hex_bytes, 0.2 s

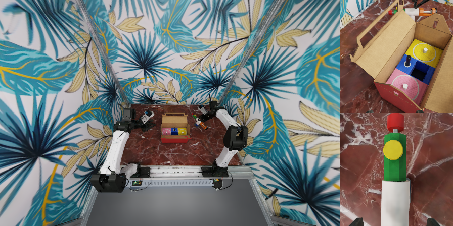R 317 751 539, -31 89 33, 84 9 53, 58. L -114 589 379, 73 53 43, 51 0 -86, 38. Camera 890, 1 78 63, 100 -2 0

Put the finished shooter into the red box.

8078008828008008005EC800800800800800800965
